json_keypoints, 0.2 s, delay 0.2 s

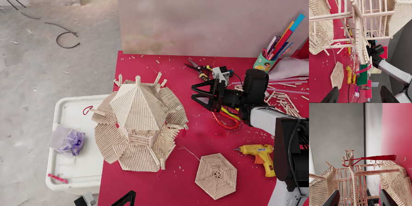R 443 -154 155, 26 96 -13, -2 -13 -99, 57. L 111 45 166, 86 -50 -10, 4 -14 99, 57. Camera -14 -7 887, 50 -2 -87, -1 -100 1
{"right": {"points": [411.6, -268.8, 170.5, 444.2, -149.2, 192.9, 442.3, -159.0, 116.9]}, "left": {"points": [8.0, 104.8, 178.6, 112.8, 39.8, 204.4, 110.0, 50.7, 128.1]}}

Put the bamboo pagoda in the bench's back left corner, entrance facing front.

{"right": {"points": [425.6, -256.9, 162.3, 441.6, -137.0, 197.1, 441.0, -138.8, 121.5]}, "left": {"points": [19.7, 84.2, 174.4, 133.6, 44.2, 210.4, 132.5, 45.5, 134.0]}}
